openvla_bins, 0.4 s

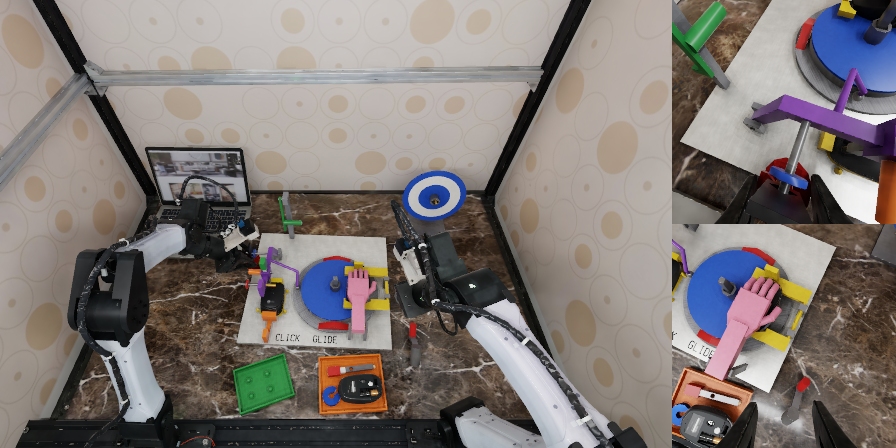R 155 149 762, -19 21 96, 93 -29 24, 42. L -233 92 965, 67 29 68, 31 72 -62, 40. Camera 879, 0 -65 -76

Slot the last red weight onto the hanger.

128 128 128 128 128 128 114 128 130 131 128 128 128 95
